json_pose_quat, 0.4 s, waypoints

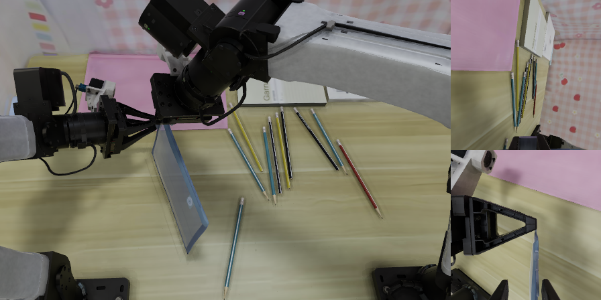R 261 135 167, 17 49 -86, 32 -85 -42, 30. L 297 179 100, 34 -86 -38, 15 -34 93, 16. Camera -52 59 596, 50 -3 -87, -4 -100 1
{"right": {"position": [0.261, 0.135, 0.167], "rotation": [0.237, -0.954, -0.136, -0.121], "gripper": 0.030}, "left": {"position": [0.297, 0.179, 0.100], "rotation": [0.549, 0.814, 0.163, 0.101], "gripper": 0.016}}

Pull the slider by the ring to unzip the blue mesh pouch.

{"right": {"position": [0.262, 0.129, 0.156], "rotation": [0.219, -0.958, -0.135, -0.124]}, "left": {"gripper": 0.000}}
